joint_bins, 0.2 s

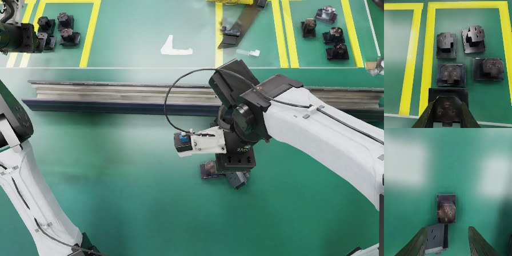R joints 34 94 64 -50 -18 -62, 235 -7 72, -4 34 -94, 99 14 1, 53. L joints 29 141 125 -38 13 23, 558 492 72, 61 7 -79, 4 -100 -6, 32. Camera -5 1 699, 44 7 -89, 4 -100 -6

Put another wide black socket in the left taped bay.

133 135 121 144 129 131 147 128 136 130 127 128 126 0
